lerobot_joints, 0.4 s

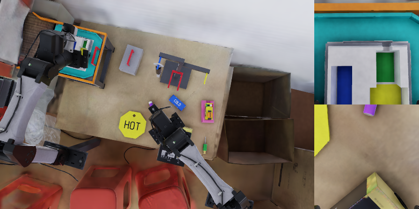R joints 56 123 108 -62 1 4, 265 -11 100, 13 17 -98, 78 -63 -1, 87. L joints 0 102 93 -50 -1 -2, 452 402 192, 50 2 -86, 3 -100 0, 91. Camera 290 26 1010, 6 2 -100, 28 -96 0
{"right_j1.pos": 56.0, "right_j2.pos": 123.3, "right_j3.pos": 108.1, "right_j4.pos": -61.9, "right_j5.pos": 1.4, "right_j6.pos": 4.2, "right_grip.pos": 94, "left_j1.pos": -0.3, "left_j2.pos": 102.2, "left_j3.pos": 93.3, "left_j4.pos": -50.3, "left_j5.pos": -0.6, "left_j6.pos": -2.4, "left_grip.pos": 98}

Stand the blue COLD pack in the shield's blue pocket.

{"right_j1.pos": 56.0, "right_j2.pos": 123.3, "right_j3.pos": 108.1, "right_j4.pos": -61.9, "right_j5.pos": 1.4, "right_j6.pos": 4.2, "right_grip.pos": 93, "left_j1.pos": -0.3, "left_j2.pos": 102.3, "left_j3.pos": 94.3, "left_j4.pos": -51.2, "left_j5.pos": -0.6, "left_j6.pos": -2.4, "left_grip.pos": 100}
